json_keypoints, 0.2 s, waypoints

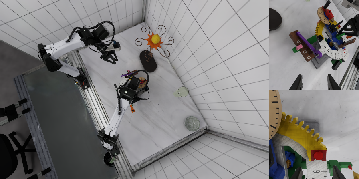R 334 -62 173, 16 -2 -99, -5 -100 1, 47. L 323 211 241, 32 -73 -60, -59 -65 48, 38. Camera 297 -149 976, 8 16 -98, 89 -45 0
{"right": {"points": [315.0, -59.8, 291.0, 336.0, -29.1, 172.1, 332.4, -95.7, 173.0]}, "left": {"points": [284.8, 298.4, 313.5, 305.6, 191.5, 255.2, 340.1, 229.5, 227.2]}}

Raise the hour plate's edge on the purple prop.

{"right": {"points": [316.7, -59.1, 288.1, 338.6, -26.8, 169.8, 335.0, -93.7, 169.8]}, "left": {"points": [284.8, 298.4, 313.5, 305.6, 191.5, 255.2, 340.1, 229.6, 227.2]}}
